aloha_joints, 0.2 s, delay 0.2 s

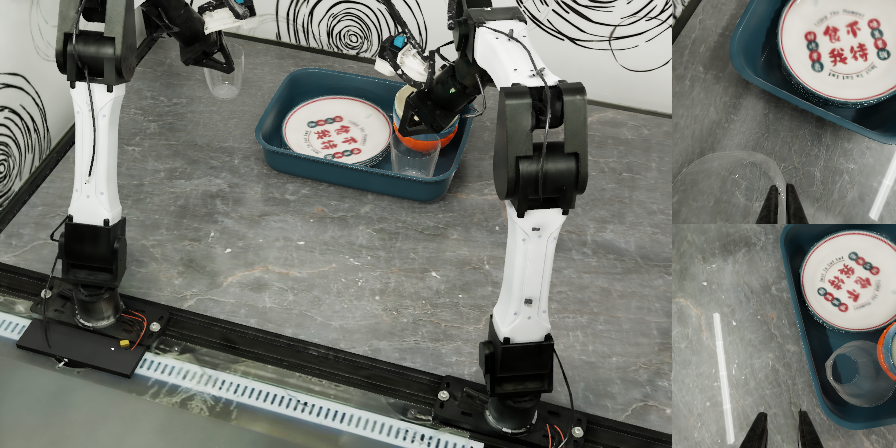R joints 23 101 92 -61 -30 -47, 328 -68 207, 6 57 -82, 97 -21 -7, 18. L joints 9 120 104 -58 32 69, 472 293 141, 31 -48 -82, -89 -46 -7, 6. Camera -765 -302 1089, 68 22 -70, 31 -95 0
[0.162, 2.098, 1.807, -1.008, 0.565, 1.205, 0.07, 0.408, 1.771, 1.610, -1.073, -0.521, -0.826, 0.20]

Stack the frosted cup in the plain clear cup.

[0.072, 1.883, 1.662, -1.048, 0.589, 1.227, 0.01, 0.460, 1.819, 1.758, -1.244, -0.593, -0.872, 0.21]
